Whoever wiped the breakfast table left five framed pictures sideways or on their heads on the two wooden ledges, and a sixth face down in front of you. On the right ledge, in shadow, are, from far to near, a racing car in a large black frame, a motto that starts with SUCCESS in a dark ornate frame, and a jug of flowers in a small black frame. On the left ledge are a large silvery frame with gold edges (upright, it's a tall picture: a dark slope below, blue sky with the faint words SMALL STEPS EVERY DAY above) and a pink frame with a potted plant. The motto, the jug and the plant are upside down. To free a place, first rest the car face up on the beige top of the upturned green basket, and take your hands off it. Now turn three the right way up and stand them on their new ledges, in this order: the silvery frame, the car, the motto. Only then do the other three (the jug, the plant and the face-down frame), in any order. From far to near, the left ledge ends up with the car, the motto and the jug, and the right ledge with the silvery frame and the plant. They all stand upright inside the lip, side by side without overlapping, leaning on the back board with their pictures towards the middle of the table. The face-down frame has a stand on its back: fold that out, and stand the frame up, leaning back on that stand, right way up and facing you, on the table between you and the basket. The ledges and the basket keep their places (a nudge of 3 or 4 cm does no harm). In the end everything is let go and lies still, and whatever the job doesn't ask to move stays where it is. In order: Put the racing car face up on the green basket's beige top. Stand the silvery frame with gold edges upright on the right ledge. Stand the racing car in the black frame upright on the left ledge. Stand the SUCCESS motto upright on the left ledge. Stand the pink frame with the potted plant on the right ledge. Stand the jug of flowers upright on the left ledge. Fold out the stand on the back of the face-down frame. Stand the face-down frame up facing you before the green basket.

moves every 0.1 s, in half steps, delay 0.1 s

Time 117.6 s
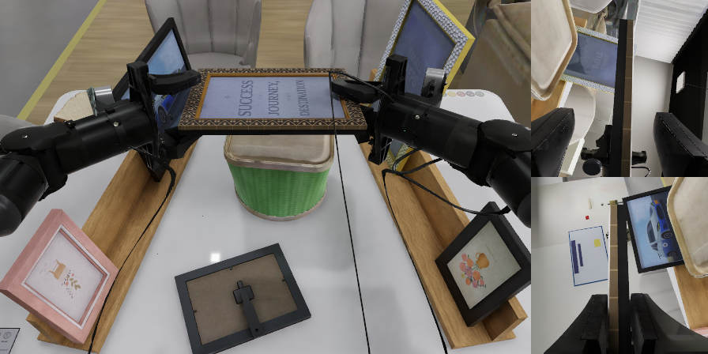C549 R523589367427514566500598480015 L474590364574513566500402518061

L508492512503496503500
L511492510
L511496510
L507496509
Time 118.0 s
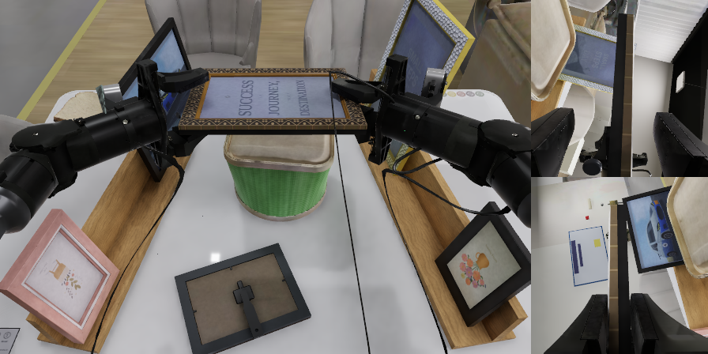C549 R523589367427514567500598480015 L476590365575513565501402518061

L502494507
L496492505
L494490504504496501460
L494490504504496501460
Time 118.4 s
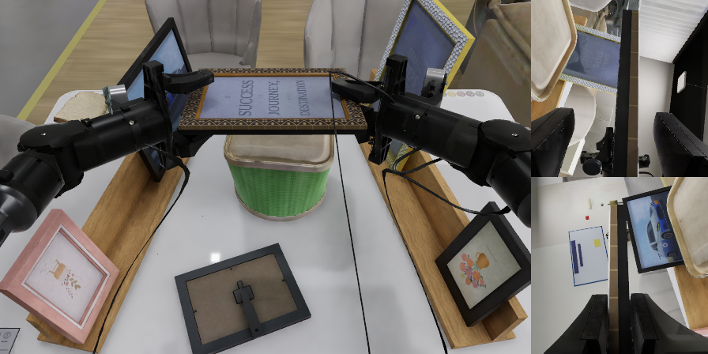C549 R523589367427514567500598480015 L477591365575513565501402519048

L494490504504496501460
L494490504503498503472
L497496503501498503485
L497498503501498503486
